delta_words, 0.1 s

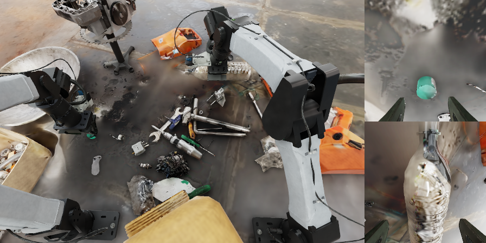R 118 474 494, 1 90 44, -1 -44 90, 92. L -349 522 238, 0 100 -2, 100 0 0, 56. Camera 563, -2 88 47, 100 2 0

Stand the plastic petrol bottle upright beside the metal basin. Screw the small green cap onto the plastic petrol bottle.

R right 8 down 15 away 13 tipaway 1 tipleft 1 L down 10 near 1 tipaway 0 close 1
